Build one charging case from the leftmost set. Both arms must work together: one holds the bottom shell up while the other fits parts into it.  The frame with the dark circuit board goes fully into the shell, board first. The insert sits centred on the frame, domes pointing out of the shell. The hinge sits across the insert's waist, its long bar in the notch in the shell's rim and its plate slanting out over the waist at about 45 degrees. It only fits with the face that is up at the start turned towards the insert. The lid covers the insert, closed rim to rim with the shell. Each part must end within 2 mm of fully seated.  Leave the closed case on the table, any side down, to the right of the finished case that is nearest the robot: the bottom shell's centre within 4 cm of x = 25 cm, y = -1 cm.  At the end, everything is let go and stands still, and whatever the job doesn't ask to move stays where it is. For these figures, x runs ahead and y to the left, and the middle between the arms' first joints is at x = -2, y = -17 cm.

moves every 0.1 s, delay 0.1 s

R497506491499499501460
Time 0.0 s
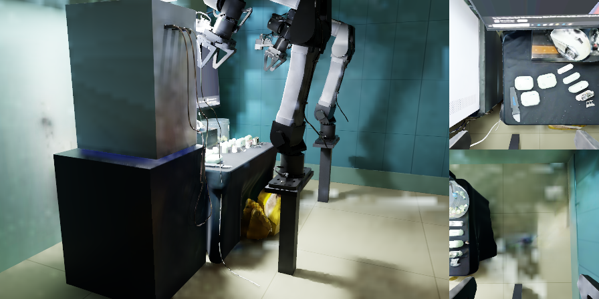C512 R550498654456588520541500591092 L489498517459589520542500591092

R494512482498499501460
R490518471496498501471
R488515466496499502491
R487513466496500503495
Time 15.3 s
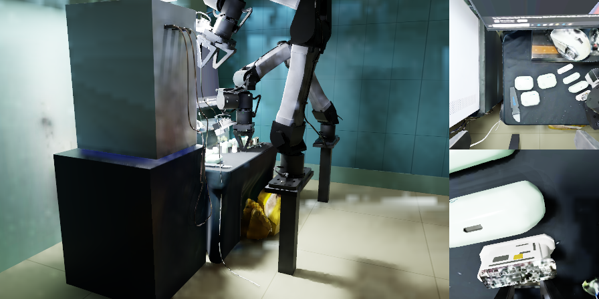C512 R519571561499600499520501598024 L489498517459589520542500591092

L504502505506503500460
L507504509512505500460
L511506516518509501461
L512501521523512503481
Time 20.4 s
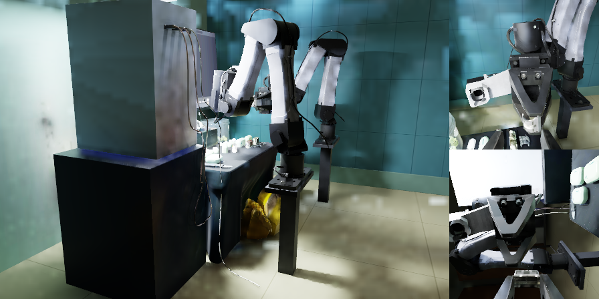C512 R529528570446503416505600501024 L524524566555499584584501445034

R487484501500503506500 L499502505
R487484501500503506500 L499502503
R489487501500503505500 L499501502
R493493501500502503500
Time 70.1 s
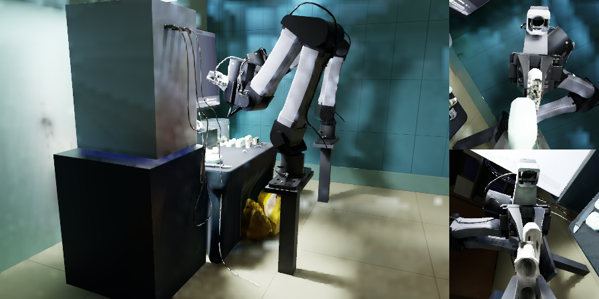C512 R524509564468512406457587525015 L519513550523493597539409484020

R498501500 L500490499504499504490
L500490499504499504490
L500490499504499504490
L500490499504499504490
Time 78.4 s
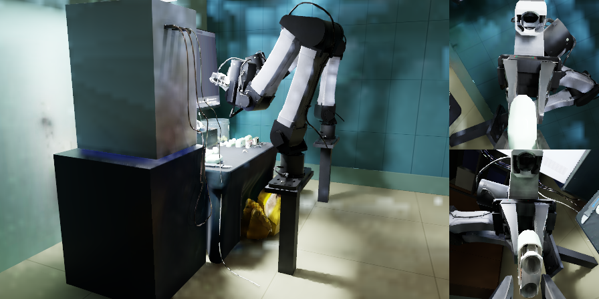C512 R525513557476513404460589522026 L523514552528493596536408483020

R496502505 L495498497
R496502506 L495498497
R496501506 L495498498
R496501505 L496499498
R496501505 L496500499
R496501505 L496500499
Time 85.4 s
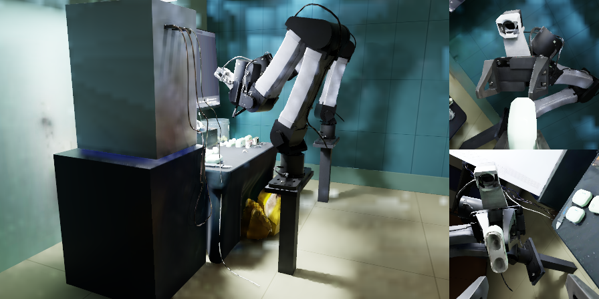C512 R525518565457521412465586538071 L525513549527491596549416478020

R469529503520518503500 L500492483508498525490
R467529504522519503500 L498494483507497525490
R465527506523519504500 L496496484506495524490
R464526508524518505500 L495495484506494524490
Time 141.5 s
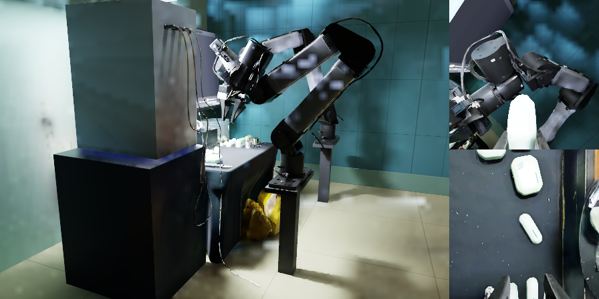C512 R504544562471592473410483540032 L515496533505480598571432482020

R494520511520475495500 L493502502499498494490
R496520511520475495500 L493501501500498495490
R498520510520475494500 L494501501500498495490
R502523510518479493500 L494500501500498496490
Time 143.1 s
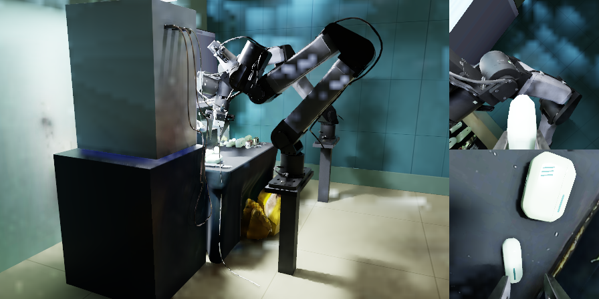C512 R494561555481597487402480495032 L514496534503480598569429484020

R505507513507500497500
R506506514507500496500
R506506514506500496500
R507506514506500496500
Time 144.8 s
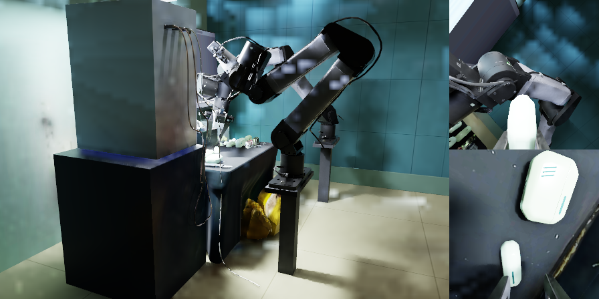C512 R493561555480597488402480494032 L513497534503481598568428484020

R506504509504501497500
R505504508503501497500
R506504507503501497500
R506504507502501497500
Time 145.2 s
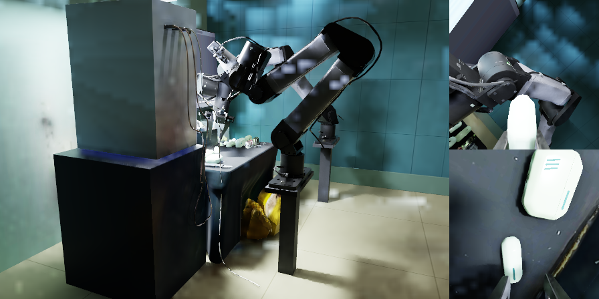C512 R494561556480598490402480494032 L513497534503481598568428484020

R506504507502501497500
R506504507502500497500
R506504507502500497500
R506504507502500497500
R506504506502501496500
R506504506502501496500
R506504505502501497500
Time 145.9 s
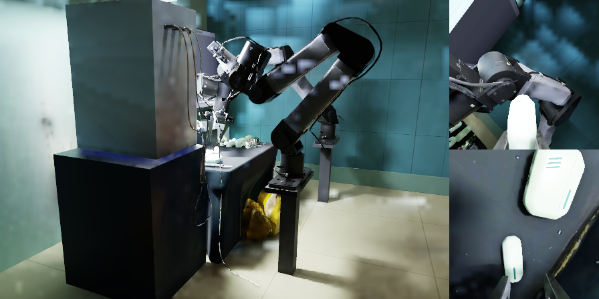C512 R494562557481598491402480493032 L513497534503481598568428484020

R504503504
R503503504
R503503505
R503503505
R504510504502500497500
R505515503502500496500
R506519503503499495500
R506520504503499495500
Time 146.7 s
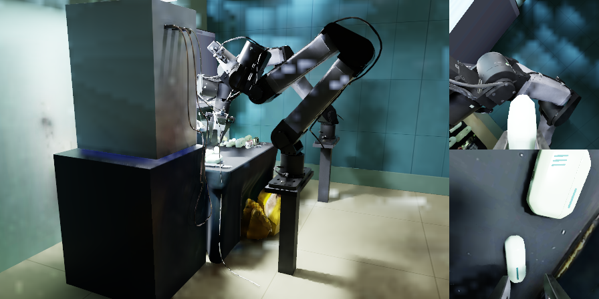C512 R494563557483598491402482493032 L513497534503481598568428484020

R505519504503499495500
R505515503502500496500
R504514503502500496500
R504513503502500496500
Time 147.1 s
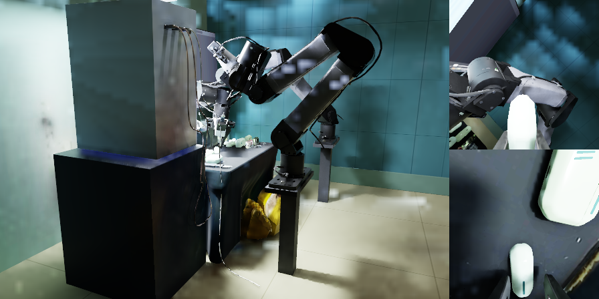C512 R495568557486599493401485492032 L513497534503481598568428484020

R503512502502500497500
R503509502501500497500
R502504502
R502503501
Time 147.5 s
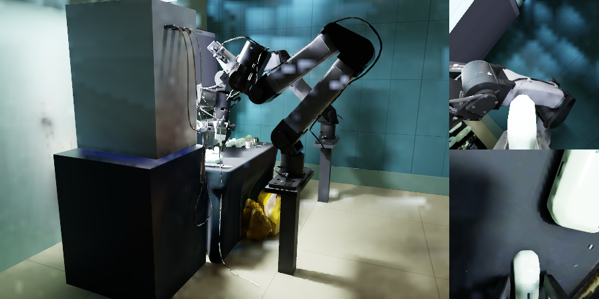C512 R496570557487599494401487492032 L513497534503481598568428484020

R502503502
R502503502
R502503501
R502503501
R502503502
R502503502
R502503502
R501503502
R502503501
R502503501
R501502501500500499495
R500502501500500500495
R500502500500500500492
R499502500500500500492
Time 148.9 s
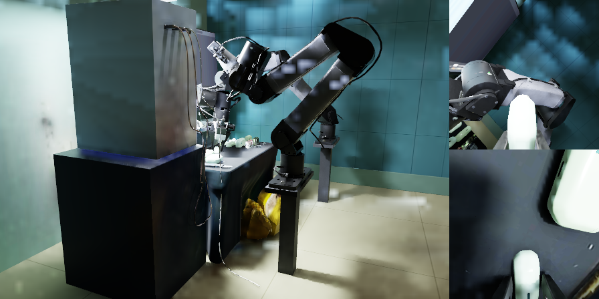C512 R496570557487599494401487492025 L513497534503481598568428484020

R498500500500500501492
R497499500499500501492
R498499499499500501492
R498499499499500501495
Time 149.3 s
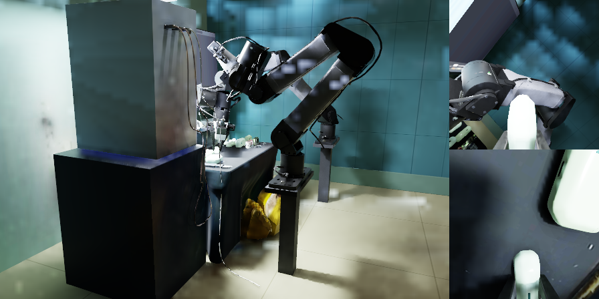C512 R496570557487599494401487492020 L513497534503481598568428484020

R498499499499500501495
R498499499499500501506
R498499499
R498499499
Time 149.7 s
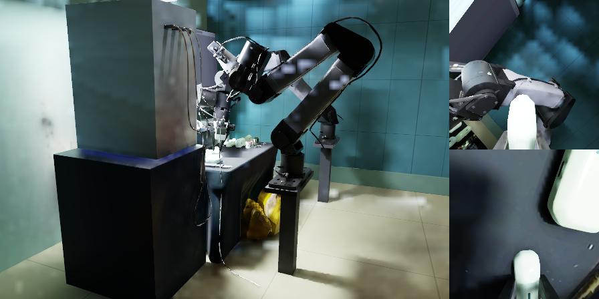C512 R496570557487599494401487492020 L513497534503481598568428484020

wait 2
R502487501499500502500
R505475502498500503500
R507462503497500506500
R506448502496500508500
R504435501490503511500
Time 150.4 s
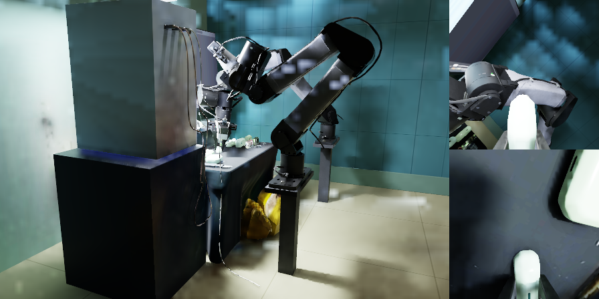C512 R498569559488599494401487491020 L513497534503481598568428484020

R502429501485507512500
R504440501482512510500
R502453500479517508500
R501464499477520506500
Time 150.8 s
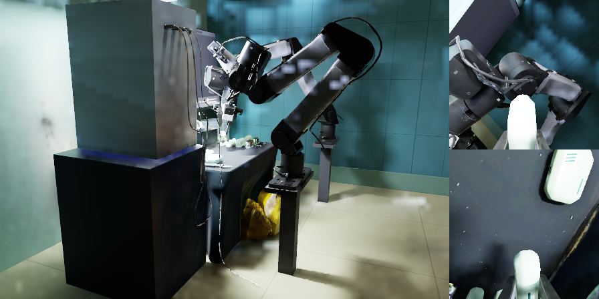C512 R501554560481597486402480497020 L513497534503481598568428484020

R501468497476521505500
R500464495475522505500
R498459494474522506500
R498456494473521506500
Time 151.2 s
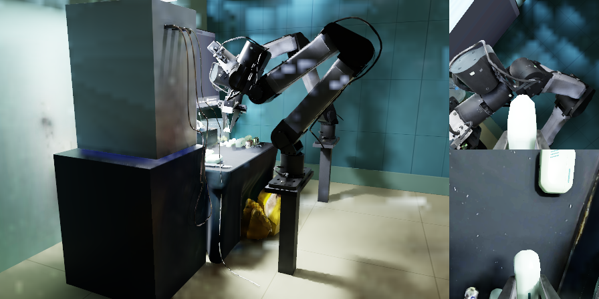C512 R505551561477594474404482521020 L513497534503481598568428484020

R498456494472521506500
R499457494472520505500
R499457494471520504500
R499456494471519504500
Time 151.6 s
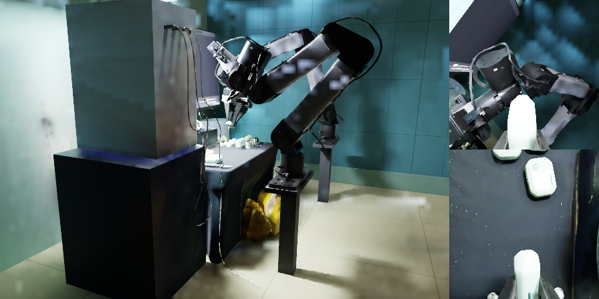C512 R508546562471588461410489542020 L513497534503481598568428484020

R499455495471518504500
R500454495471517503500
R500454495470516503500
R501453495470515502500
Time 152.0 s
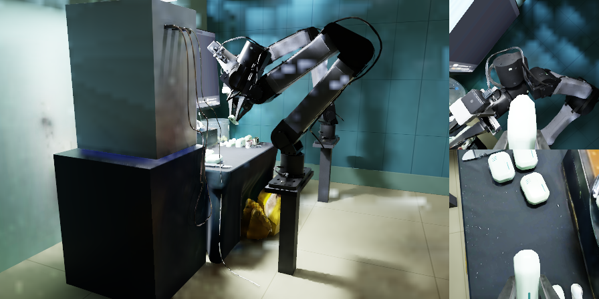C512 R511541562466579449419502559020 L513497534503481598568428484020

R503453495470514501500
R503452496469513501500
R504452496469513501500
R505451497469511500500
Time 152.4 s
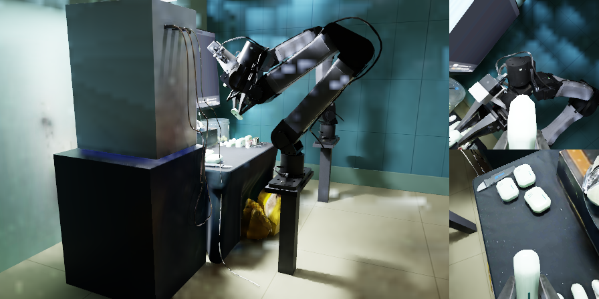C512 R514537563462570440428519567020 L513497534503481598568428484020

R506450497469510500500
R507449498469509500500 L503512504498503495490
R508450498470508499500 L506525509495505490490
R509449498470506498500 L512534517493510486490
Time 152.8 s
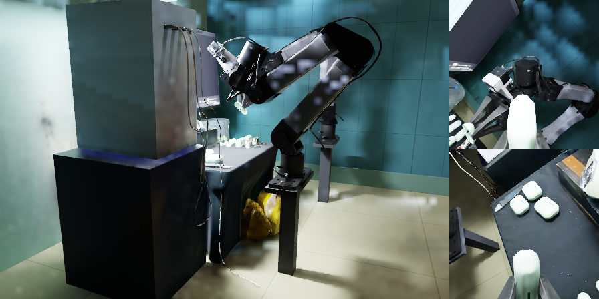C512 R518530564458556428440542568020 L514498535505481598566427483020

R510449499470505498500 L517541522491513484490
R507456499477503500500 L512533516493509487490
R509456499477501500500 L512524516495509491490
R511454500476501499500 L514517517496510493490
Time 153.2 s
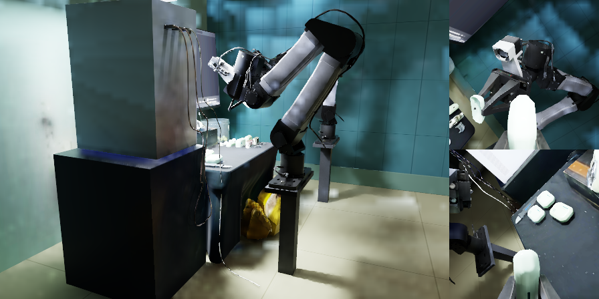C512 R520525564457545422448559562020 L518506541515487598554418481020

R515453502474500497500 L513514519497510494490
R517450502473499496500 L508506517499507496490
R518449502473497496500 L502494513502502500490
R519451502474496495500 L499488511504500501490
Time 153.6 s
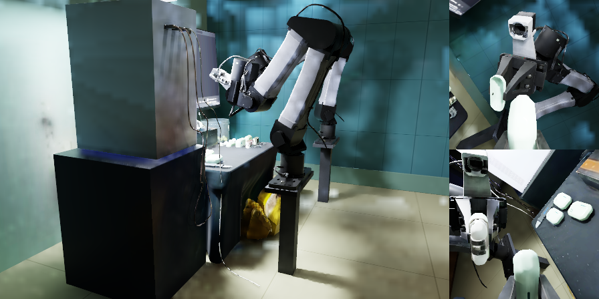C512 R524519566458532415457576550020 L522512548525491597543412481020

R509456498480498498500 L498492508502499500490
R499462494487500501500 L497498506500499499490
R494467493492501504500 L497502504499499498490
R492471492495501506500 L498503503
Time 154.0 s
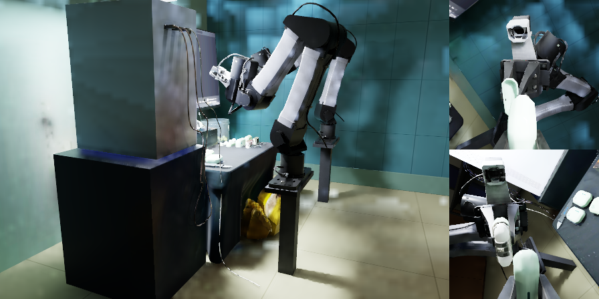C512 R525513566459522411466586537020 L521510550525490596544412479020

R491473491497501507500 L498503502
R489474491498501508500 L499502501
R490478494498502507500
R492481495499502505500
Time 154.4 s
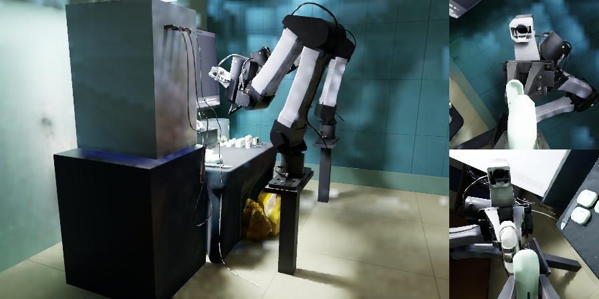C512 R524512564459521411467587536020 L521511551524490597543412480020

R494484495499501503500
R494484495499501503500
R495484497499501503500
R496484498499501503500
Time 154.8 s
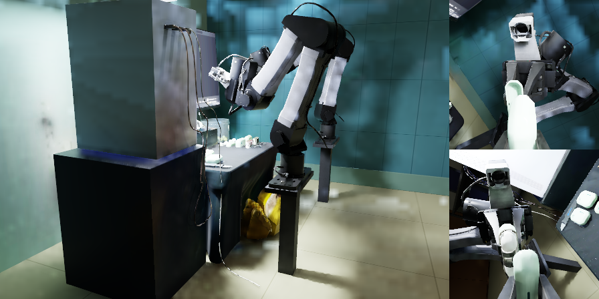C512 R524513563459522411468587537020 L521511551524490597543412480020

R496484498499501504500
R496483498499501504500
R496483498499501504500
R496483497499500504500
R496483498499500504500
R496483497499500504500
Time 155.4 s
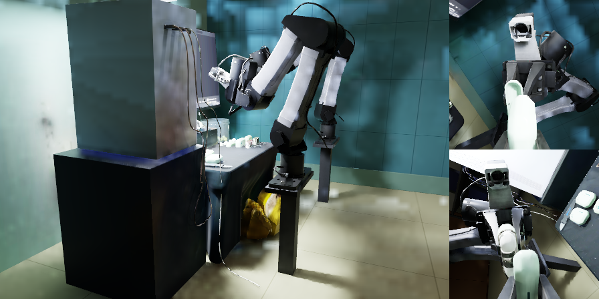C512 R524513563459522412468587537020 L521511551524490597542411481020

R497483497499500504500
R497483497499500504500
R497483498499500504500
R497483497499500505500
R497483497499500505500
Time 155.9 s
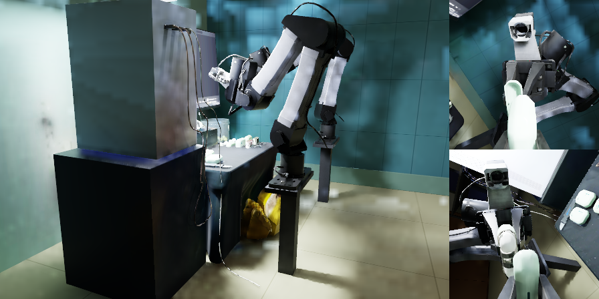C512 R524513563459523412469587537020 L521511551524490597542411481020

R497485497499500504500
R497487496499499504500
R499487494499498504500 L502500501
R501487491499497504500 L504500502500502500490
R501485492499498504500 L504500501
R502485491499497504500 L504500501
R502485491499497504500 L506499501500502500490
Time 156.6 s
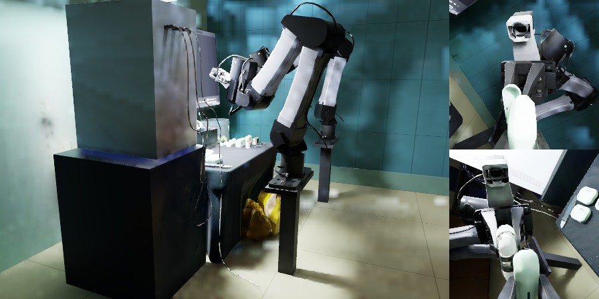C512 R524514562461523411469588537020 L522511551525490596541411480020

R502485491499497504500 L506499501
R501485493499498504500 L504499500
R499485496499499505500
R498484497499499505500 L501498499
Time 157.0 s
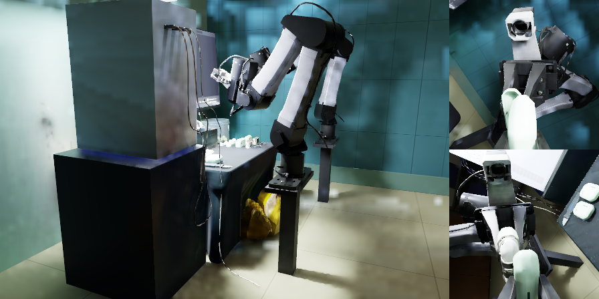C512 R525514560462523410469588536020 L523512552527491596540411480020

R498484497499499505500 L501498499
R498484497499499505500 L501498499
R498484497499499505500 L501498499
R498484497499499505500 L501498499
R499486497499499504500 L501498499
R500490498499499503500 L501498499
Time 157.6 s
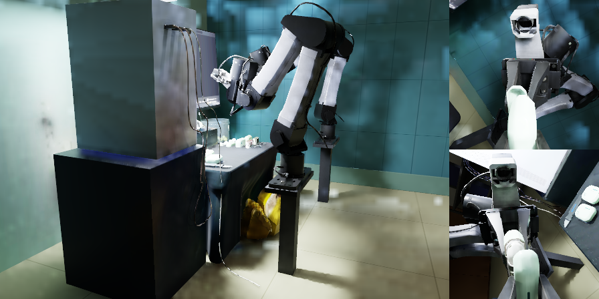C512 R525512560462522410467587536020 L523512552527491596540411480020

R501494499 L501498499
R501496499 L501498499
R501495499 L501498499
R501495499 L501498499
R501495499 L500498499
R501496499 L500498499
R501495499 L501498499
R501495499 L501498499
R501496499 L500498499
R500496500 L501498499
R500496500 L500498499
R502498497 L503499500500501501490
R504499494500498500500 L505500501500502500490
R504500493 L506500502
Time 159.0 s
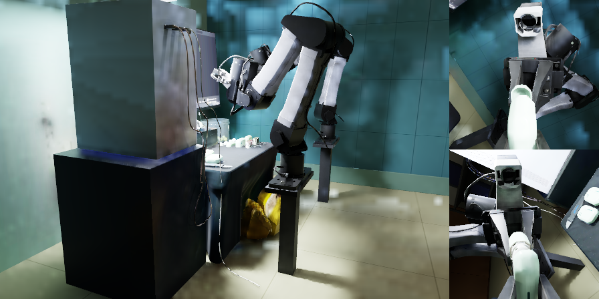C512 R525511559463522410466587535020 L524512552527491596540411480020

R504501493500498500500 L507499502500503500490
R504501494500498500500 L507499502
R504501493500498500500 L507499502500503500490
R504501493 L508500501
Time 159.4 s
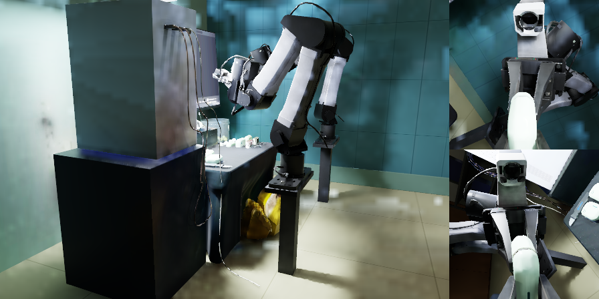C512 R526511557465522409465587534020 L525512553529491595539410479020

R503501495 L506500501
R503501495 L506500501
R503501495 L506500501
R503501495 L506500500
R503501495 L506500500
R503501495 L506500500500503501490
R503501495 L506500500500503501490
R504500495 L506500500500503501490
R504500495 L506500500500503501490
R503500495 L506500500500503501490
R504501495 L506500500500503501490
R504501495 L506500500500503501490
R503500495 L507500500500503501490
R504501495500498500525 L506499500500503501490
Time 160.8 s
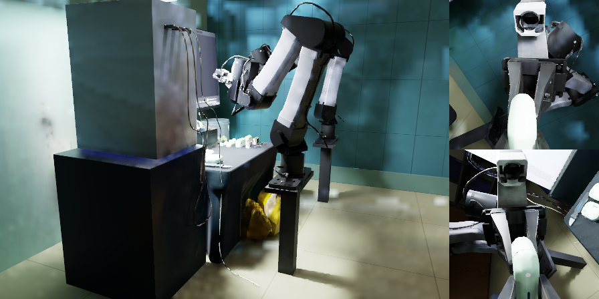C512 R526511557465522409465587535020 L525512553529491595539410480020

R504501495500498500525 L506500500500503501490
R503500496499498500515 L506500500
R498500503 L503500500
R497500505 L503500500
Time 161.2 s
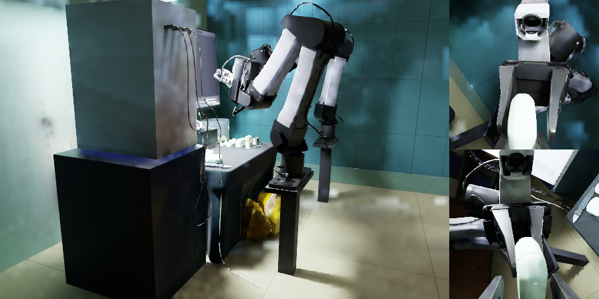C512 R528511554467523408464587534044 L526512553530491595539410479020

R497500504 L503500499
R507500510498498499500 L502500499
R516500516497495499500 L502500499
R518498526495498502500 L502500499
R518497534494503506500 L502500499
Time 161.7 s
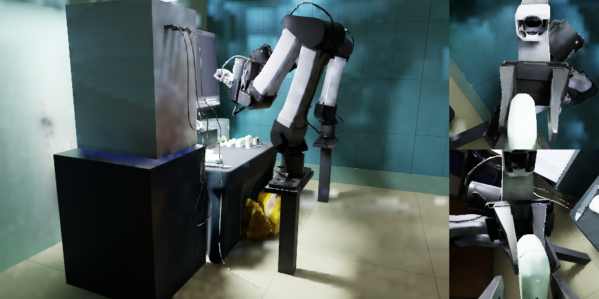C512 R530512555469521407464588532044 L527512553530491595539410479020

R520499538493507508500 L502500499
R520499538492509510500 L502500499
R519501538492511509500 L499508495498497502490
R518502538493511509500 L495516490495493503490
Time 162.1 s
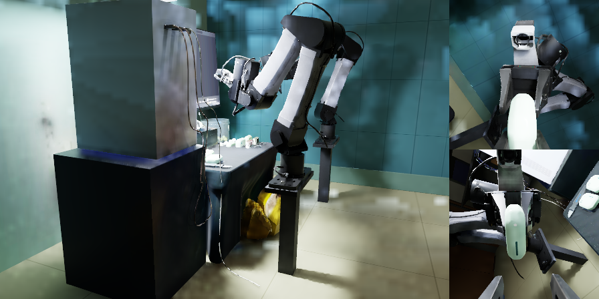C512 R536515566462516409464588531044 L527512553530491595539410479020

R517502538494512509500 L489517488493487508490
R517503538494512509500 L483519489490483511490
R518505538495511509500 L477527491485481512490
R519507537496511509500 L474535492481480512490
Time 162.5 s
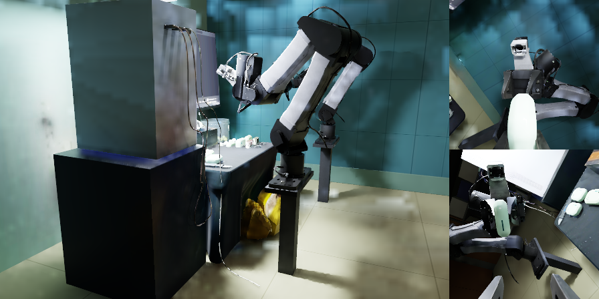C512 R541519580447508416464588531044 L526512550521497598551415487020

R519507536497510509500 L474538492477482512490
R521508533497510508500 L476539491475484513490
R512502527498509507500 L479541491473488513490
R505498520499508506500 L483544491472492512490
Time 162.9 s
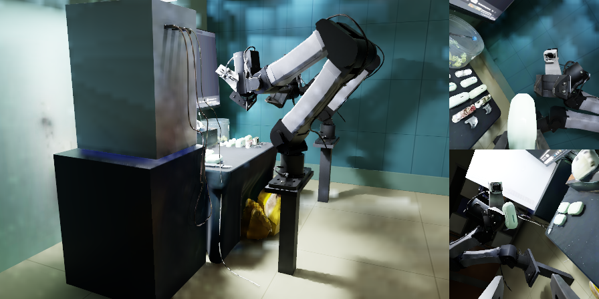C512 R545523590437503423463587533044 L521518549507516599560421508020

R497491512500506506500 L486543489471495513490
R493491509500506504500 L486540488471497513490
R492497507499505500500 L488537487471499514490
R492502507498505497500 L489534487472501514490
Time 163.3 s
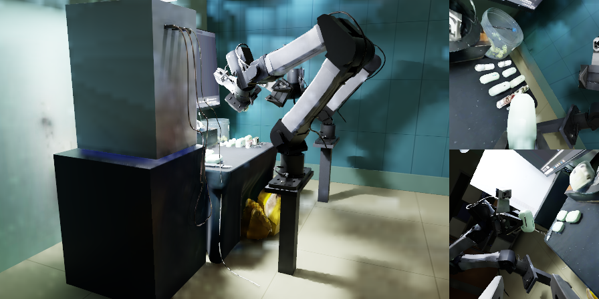C512 R545521592434500425461585535044 L516528547497541591568434531020

R494501506499505498500 L491533486472504513490
R495498506499504499500 L491532485472505512490
R496497506499504500500 L492530485472507512490
R496497506499504500500 L493529485472509511490
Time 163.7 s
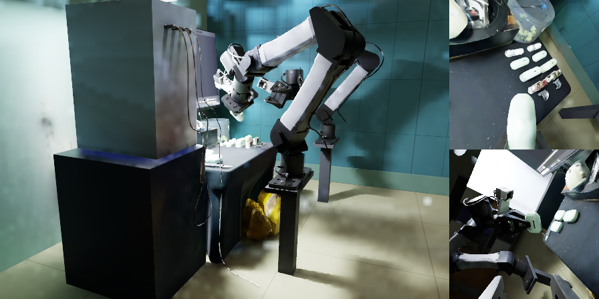C512 R544522593433501426464587534044 L512536544493565576577455545020

R496497506499504500500 L494528484472511510490
R496497506500504500500 L494527483472512509490
R497497506500504500500 L495526483472513508490
R497497506500503500500 L496525482472514507490
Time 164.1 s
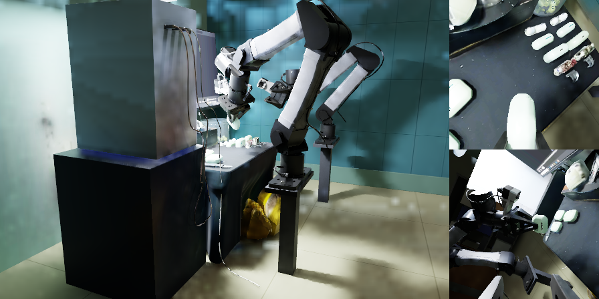C512 R544522593433501426464587534044 L509542541493581558585475546020

R497497506500503500500 L496525482473515506490
R497497506500503500500 L497524480473516505490
R497498505500503500500 L498523480473517504490
R497498505500503500500 L498522480473518503490
